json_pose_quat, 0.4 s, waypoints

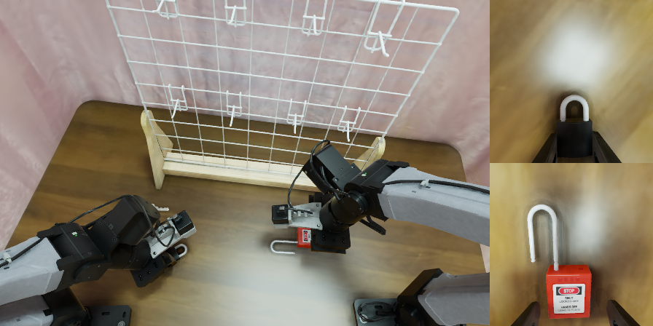R 166 -153 32, 6 20 -98, 100 -7 4, 64. L 129 153 15, 21 -38 -90, -86 -52 2, 31. Camera -83 -1 720, 52 -1 -85, -2 -100 0
{"right": {"position": [0.166, -0.153, 0.032], "rotation": [0.055, -0.727, -0.678, -0.090], "gripper": 0.064}, "left": {"position": [0.129, 0.153, 0.015], "rotation": [0.117, 0.850, -0.478, 0.191], "gripper": 0.031}}

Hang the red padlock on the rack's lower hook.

{"right": {"position": [0.164, -0.150, 0.018], "rotation": [0.061, -0.736, -0.672, -0.054]}, "left": {"gripper": 0.021}}
